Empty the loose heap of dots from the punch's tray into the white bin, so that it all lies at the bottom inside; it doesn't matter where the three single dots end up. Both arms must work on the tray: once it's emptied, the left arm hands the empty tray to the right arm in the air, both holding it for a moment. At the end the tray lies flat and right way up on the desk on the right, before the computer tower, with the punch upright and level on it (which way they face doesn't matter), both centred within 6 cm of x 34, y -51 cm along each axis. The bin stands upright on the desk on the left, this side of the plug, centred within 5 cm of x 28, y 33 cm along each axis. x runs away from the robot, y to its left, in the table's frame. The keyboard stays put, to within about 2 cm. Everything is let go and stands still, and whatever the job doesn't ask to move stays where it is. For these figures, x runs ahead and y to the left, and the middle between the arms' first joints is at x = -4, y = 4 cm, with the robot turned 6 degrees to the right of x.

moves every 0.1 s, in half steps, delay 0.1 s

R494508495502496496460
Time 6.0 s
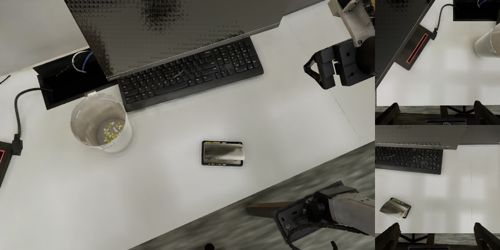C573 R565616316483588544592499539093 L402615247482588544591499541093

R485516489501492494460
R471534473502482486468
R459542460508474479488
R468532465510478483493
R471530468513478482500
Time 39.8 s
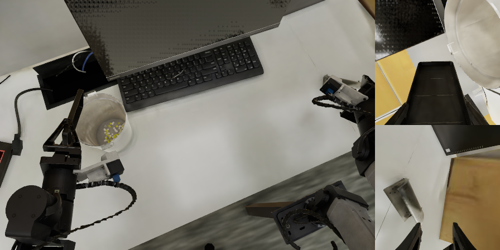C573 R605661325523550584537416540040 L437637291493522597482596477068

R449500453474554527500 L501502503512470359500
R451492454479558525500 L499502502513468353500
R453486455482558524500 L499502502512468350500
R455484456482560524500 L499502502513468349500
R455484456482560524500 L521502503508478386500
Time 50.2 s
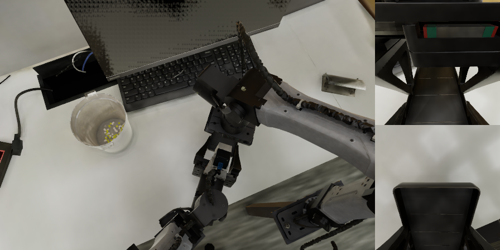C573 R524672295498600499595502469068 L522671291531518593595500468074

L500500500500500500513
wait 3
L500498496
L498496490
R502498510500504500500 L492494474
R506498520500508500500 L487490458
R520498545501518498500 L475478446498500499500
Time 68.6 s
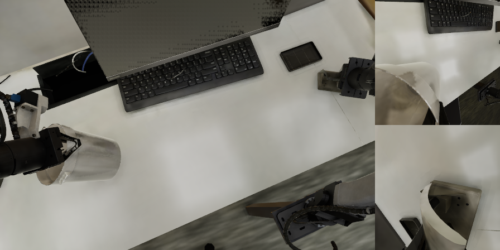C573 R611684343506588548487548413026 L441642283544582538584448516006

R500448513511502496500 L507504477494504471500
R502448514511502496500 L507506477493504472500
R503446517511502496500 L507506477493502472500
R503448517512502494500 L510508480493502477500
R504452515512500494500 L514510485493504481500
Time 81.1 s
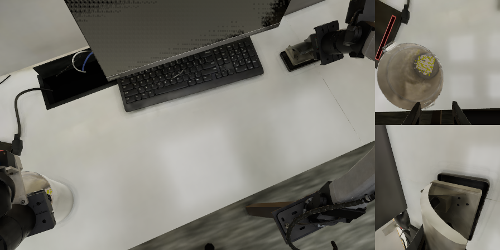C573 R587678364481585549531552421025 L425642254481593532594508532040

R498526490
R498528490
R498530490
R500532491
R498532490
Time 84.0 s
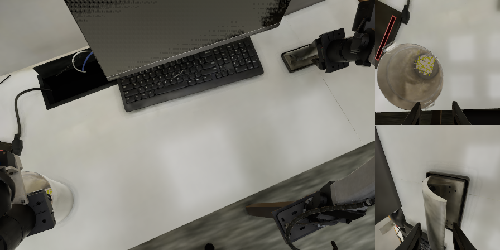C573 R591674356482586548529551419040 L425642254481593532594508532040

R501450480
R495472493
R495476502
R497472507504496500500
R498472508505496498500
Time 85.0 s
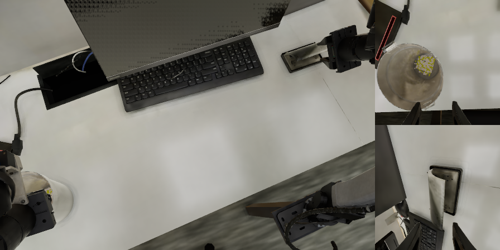C573 R591668354481586548531551420040 L425642254481593532594508532040

R502496501
hold
hold
hold
hold
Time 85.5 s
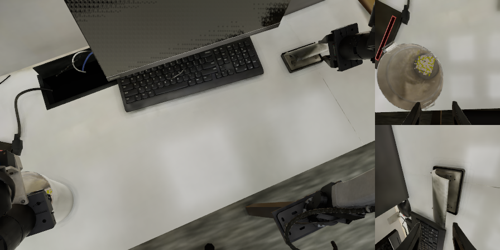C573 R591667354481586548531552420040 L425642254481593532594508532040

hold
hold
hold
hold
hold
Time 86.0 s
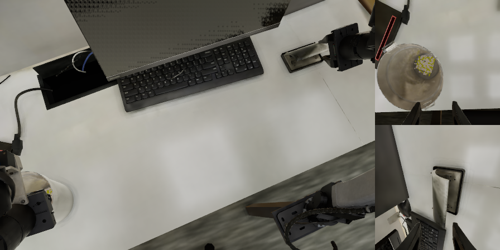C573 R591667354482586548531552420040 L425642254481593532594508532040

hold
hold
hold
hold
hold
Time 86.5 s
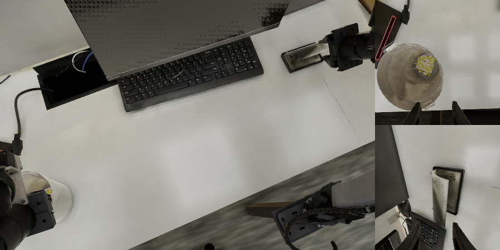C573 R591667354482586548531552420040 L425642254481593532594508532040

done
